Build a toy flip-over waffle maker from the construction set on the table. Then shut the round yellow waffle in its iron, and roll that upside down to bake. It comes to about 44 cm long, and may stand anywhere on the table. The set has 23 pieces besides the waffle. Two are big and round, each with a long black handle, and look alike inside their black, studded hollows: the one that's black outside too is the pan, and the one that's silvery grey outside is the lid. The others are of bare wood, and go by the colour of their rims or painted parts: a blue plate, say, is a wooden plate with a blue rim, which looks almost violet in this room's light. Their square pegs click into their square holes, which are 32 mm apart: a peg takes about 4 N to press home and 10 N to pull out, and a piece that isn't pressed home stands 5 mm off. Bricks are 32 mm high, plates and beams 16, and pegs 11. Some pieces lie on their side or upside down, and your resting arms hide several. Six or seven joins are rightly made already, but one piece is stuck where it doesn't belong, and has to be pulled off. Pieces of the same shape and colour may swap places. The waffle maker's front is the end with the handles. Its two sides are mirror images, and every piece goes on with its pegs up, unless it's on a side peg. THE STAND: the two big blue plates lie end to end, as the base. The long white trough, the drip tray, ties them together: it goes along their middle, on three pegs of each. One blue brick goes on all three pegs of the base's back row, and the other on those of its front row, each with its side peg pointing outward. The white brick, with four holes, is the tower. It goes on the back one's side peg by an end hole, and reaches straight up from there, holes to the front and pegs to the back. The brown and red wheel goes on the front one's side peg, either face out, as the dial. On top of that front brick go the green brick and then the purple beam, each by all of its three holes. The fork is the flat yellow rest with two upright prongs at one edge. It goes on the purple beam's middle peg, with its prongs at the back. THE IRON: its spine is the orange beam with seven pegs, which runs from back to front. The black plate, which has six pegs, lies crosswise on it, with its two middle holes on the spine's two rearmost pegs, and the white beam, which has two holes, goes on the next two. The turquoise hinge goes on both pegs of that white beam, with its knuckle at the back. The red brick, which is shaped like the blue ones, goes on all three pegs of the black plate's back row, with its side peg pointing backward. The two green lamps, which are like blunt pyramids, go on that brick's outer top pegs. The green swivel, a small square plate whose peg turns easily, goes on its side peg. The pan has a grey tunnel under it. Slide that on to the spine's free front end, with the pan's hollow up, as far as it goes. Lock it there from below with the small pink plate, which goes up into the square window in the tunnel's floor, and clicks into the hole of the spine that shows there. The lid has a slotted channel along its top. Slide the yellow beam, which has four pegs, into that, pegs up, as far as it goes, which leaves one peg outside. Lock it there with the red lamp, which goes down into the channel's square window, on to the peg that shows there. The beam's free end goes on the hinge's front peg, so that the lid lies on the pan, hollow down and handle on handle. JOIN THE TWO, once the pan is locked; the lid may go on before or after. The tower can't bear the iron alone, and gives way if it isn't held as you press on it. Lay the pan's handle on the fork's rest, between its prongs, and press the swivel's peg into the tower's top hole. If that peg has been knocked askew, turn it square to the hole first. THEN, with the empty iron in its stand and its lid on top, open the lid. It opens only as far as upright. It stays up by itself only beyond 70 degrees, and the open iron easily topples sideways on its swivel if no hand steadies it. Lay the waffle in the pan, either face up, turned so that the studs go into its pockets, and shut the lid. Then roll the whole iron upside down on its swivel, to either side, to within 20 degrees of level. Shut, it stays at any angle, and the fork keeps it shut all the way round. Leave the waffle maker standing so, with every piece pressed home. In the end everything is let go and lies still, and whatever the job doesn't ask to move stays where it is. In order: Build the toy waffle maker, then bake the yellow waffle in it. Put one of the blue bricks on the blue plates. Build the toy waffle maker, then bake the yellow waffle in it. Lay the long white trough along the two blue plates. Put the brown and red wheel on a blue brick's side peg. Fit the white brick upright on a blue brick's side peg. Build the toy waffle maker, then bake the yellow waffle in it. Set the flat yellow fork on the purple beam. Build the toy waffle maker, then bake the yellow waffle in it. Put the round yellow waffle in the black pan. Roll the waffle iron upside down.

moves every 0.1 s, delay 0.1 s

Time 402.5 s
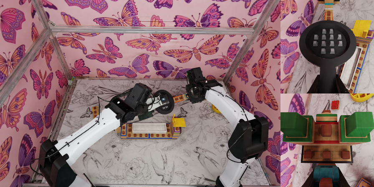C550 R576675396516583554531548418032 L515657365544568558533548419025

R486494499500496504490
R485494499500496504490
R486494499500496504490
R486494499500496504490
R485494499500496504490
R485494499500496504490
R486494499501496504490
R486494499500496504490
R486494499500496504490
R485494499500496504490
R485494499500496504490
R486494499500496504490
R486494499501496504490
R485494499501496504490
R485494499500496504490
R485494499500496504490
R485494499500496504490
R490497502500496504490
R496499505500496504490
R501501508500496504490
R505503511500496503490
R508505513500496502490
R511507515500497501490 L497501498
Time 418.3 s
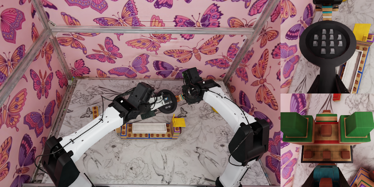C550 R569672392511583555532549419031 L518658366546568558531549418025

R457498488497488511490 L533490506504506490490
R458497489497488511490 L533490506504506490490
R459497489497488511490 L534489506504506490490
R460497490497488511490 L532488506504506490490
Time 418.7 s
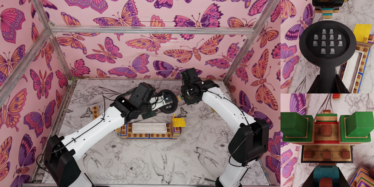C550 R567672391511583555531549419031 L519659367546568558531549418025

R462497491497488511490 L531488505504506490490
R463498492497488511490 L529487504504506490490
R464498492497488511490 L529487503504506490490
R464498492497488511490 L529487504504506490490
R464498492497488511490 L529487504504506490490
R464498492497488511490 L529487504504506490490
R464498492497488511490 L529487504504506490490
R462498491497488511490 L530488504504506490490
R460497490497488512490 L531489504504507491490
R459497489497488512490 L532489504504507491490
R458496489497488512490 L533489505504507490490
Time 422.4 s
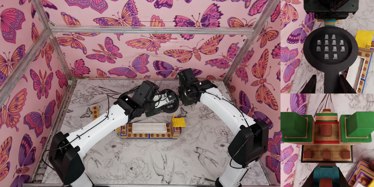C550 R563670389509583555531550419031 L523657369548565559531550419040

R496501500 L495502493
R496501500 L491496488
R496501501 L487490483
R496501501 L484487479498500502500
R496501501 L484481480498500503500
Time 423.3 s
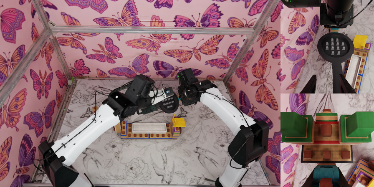C550 R562671389508584554531550419031 L519639364551561561533552421040

R498500501 L442496504478477502500
R495501504501499503490 L424523504469468501500
R492503506501498506490 L418533502466464499500
R484505511503497511490 L423537492466463496500
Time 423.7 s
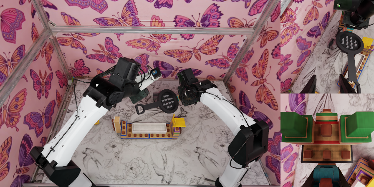C550 R562671389507584554531550419031 L503625367542563565553541426040

R479507516505496515490 L426536486467463494500
R474509519506494519490 L429542476467463494500
R471508520506493522490 L431543467468463493500
R470503521507492524490 L440555456468467495500
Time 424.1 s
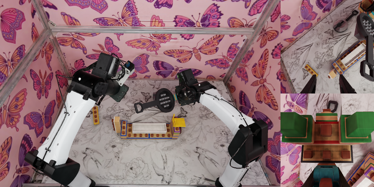C550 R556673391493583556528555422031 L479632366524577559581519444040

R468499522509492525490 L449569450467471498500
R467497521509491525490 L462579448467478501500
R467494519510489525490 L470582449469482503500
R468490518510488525490 L478573454474488503500
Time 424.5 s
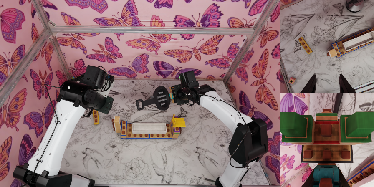C550 R548674395473576559520564426032 L464650353512590542594504465040

R469488516511487525490 L482562459479491504500
R470485514511487524490 L487545469485494503500
R470484511512485524490 L490536475488496503500
R472482507512484524490 L479530490488499507500
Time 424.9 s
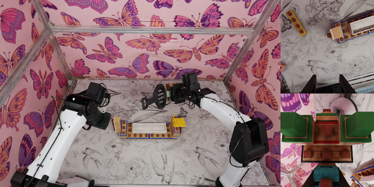C550 R541673398453565560513572432032 L459666342508596527596500471040

R473480505513483524490 L467529502488502512500
R476478501513482523490 L447535512484507519517
R477475498514481522490 L434542516479512524517
R480476496514482520490 L424544511475517524509
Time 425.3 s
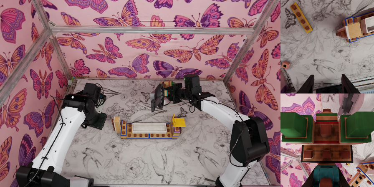C550 R536671398435550557506579439032 L450673346500598521596506472052

R482478494513483518490 L420540506474520523500
R486481494512485515490 L419537497472522519500
R489484494510487512490 L420536490470523516500
R493488496508491509490 L421538480466523512500
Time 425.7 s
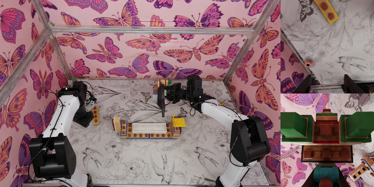C550 R532667397422536552502584446032 L425685353482598503589518458056

R495492498506493506490 L423538472464523509500
R497495499505495504490 L434535467466522505500
R498496500505496504490 L445530466468520501500
R499496501505496503490 L465526469475515500500
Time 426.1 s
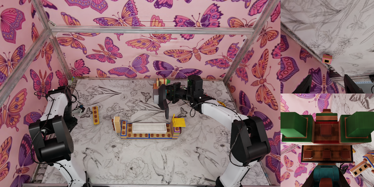C550 R530665396419532550501585448032 L401696349472595483580513441056

R499497500504496503490 L480525473481511499500
R499498500504497503490 L493518476485508499500
R499498500504497503490 L500515476486505498500
R499498500504497503490 L502512476486503497500
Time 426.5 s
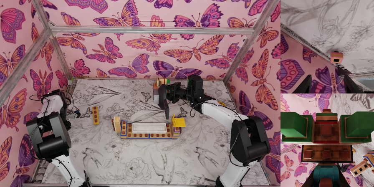C550 R530665396419531550501586448032 L393701348468592479573510433056

R499498500504497503490 L503510476487501497500
R499498500504497503490 L504510475486501497500
R499498500504497503490 L504510474486501497500
R499498500504497503490 L505510474486501497500
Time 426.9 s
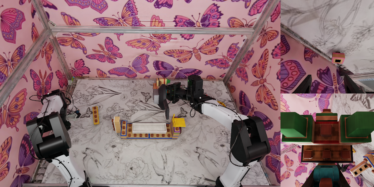C550 R530665396419531550501586448032 L393701348468592480573510432056

R499498500504497503490 L505510474486500497500
R499497501503497503490 L505510474486500497500
R499497501503497502490 L505510474486500497500
R499497501503497502490 L505510474486500497500
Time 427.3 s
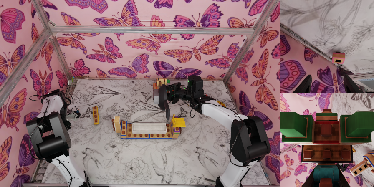C550 R530665396418530549501586449032 L393701348468592480572510432056

R499497502503498502490 L505510474486500497500
R499497502503498502490 L505510474486500497500
R499497502503498502490 L505509475487500497500
R499498502503498502490 L504506480489500497500
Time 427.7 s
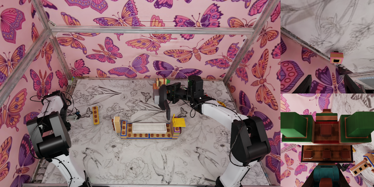C550 R530665396418530549501586449032 L393702346468591476572507431056

R499498502503498502490 L503502487493500498500
R499498502503498502490 L503500492495500498500
R499497502503498502490 L503500493496500498500
R499498502503498502490 L502500493497500499500
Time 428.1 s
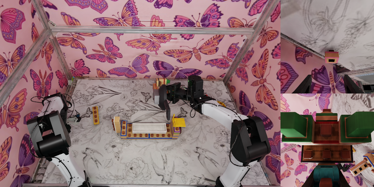C550 R530665396418530549501586449032 L393703343469591471573503431056

R499499502503498502490 L502499494497500499500
L502499494497500499500
L502499494497500499500
R499502501 L502499494497500499500
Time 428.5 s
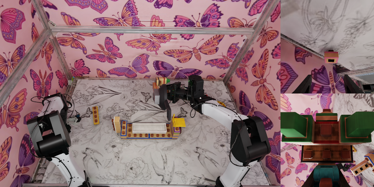C550 R530664396417528549500587451032 L393704343469590471573503431056

R500502501 L502499494497500499500
R500503501 L502499495
R500504501 L502500496
R499505501 L501500498
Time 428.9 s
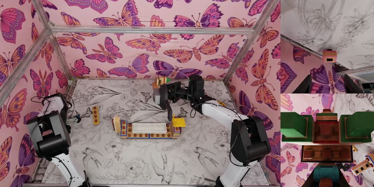C550 R530663396417526549500588452032 L394703342469590469573501431056

R499506501 L498509495
R500506500 L496519491499499499500
R500505500 L494525489
R500503500 L492525493
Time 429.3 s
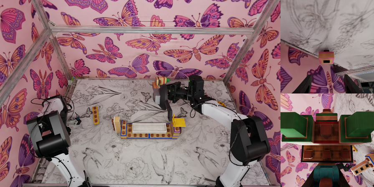C550 R530663396417526548500588452032 L394706339471590467573499432056

R500502501 L491521499
R500502501 L492517503503501501500
R500502501 L493513504503501501500
R500502501 L495510504
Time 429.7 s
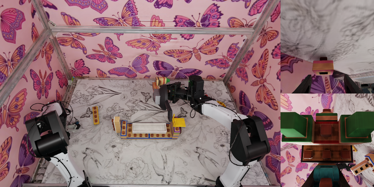C550 R530664396417526548500588452032 L392712336472590466574498433056

R500502501 L496507503
R500502501 L497505503
L498503503
L499503503
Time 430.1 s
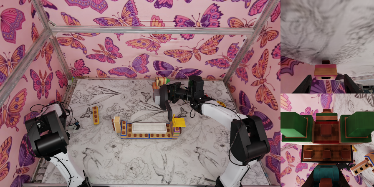C550 R530664396417527548500587451032 L391714337471590467574499432056

L499503502
L499503502
L499502502
L499502502
L500503502
L500502502
L499502502
L499502502
L500502502
L500503502
L499503502
L499502502
L499502502
L500502502
L499502502
L500502502
L500502502
L499502502
L499502502
L500502502
L499502502
L499502502500500501460
L499502502500500501460
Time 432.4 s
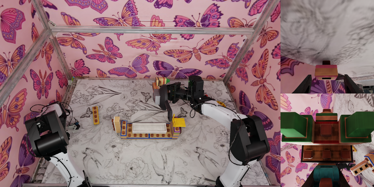C550 R530664396417527548500587451031 L391714337471590467574499432048

L500502502500500500478
L500502502501500500486
L500502502501500500486
L500501502501500500486
L500502502
L500502502
L500502502
L500502502
L500502502
L500501502
L500501502
L500501502
L500502502
L500501502
L500501502
L500501502
L500502502
L500501502
L500501502
L500501502
L500501502
L500501502
L500501502
L500501502
L500501502
L500501502
L500501502
L500501502
L500501502
L500491502
L500480502
L509475518508503498490
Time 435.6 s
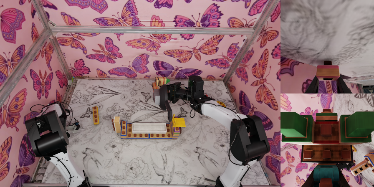C550 R530664396417527548500587451031 L391714337471590467574499432031

L518470534515507496490
L533472551523511493490
L544475565529515491490
L551476571532517489490
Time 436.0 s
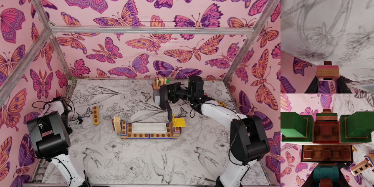C550 R530664396417527548500587451031 L396711347473594481569506428031

L554476573533518487490
L558471569533520486490
L561467566533521485490
L566462560533522485490
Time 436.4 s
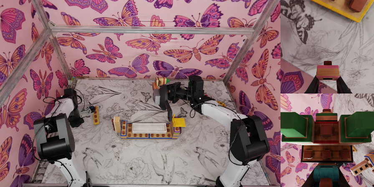C550 R530664396417527548500587451031 L413707368485598514556520420031

L570459555532523484490
L574454548531525484490
L575449544531526484490
L577444536531527484490
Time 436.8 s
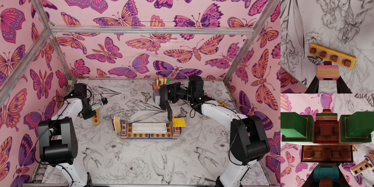C550 R530664396417527548500587451031 L434700384506591541542535416031

L578441530530528483490
L580437521530529483490
L580434514530529483490
L580431504530530484490
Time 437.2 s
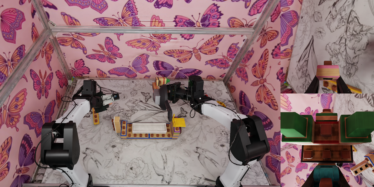C550 R530664396417527548500587451031 L458689393533576557526550418031

L579428497530531484490
L577426488530532484490
L575426481529532484490
L572427471529533484490
